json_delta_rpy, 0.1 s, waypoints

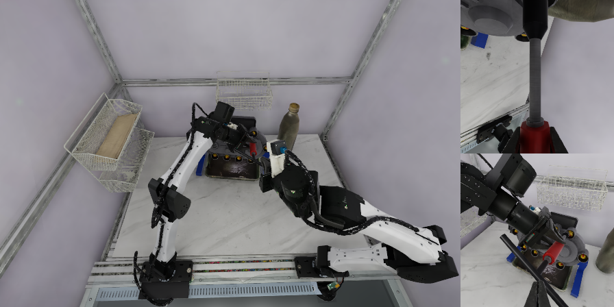R 227 -51 428, 91 34 -24, 35 -94 1, 0. L 392 -42 322, 16 -78 -61, 31 -54 78, 24. Camera -118 58 881, 64 -1 -77, -2 -100 0

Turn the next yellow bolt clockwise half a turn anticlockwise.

{"right": {"position": {"x": 1.3, "y": -0.7, "z": 0.5}, "rotation": {"roll": 0.0, "pitch": 0.4, "yaw": -0.3}}, "left": {"position": {"x": -6.4, "y": -4.5, "z": -0.1}, "rotation": {"roll": -0.8, "pitch": 0.8, "yaw": -1.5}, "grip": 0.00}}
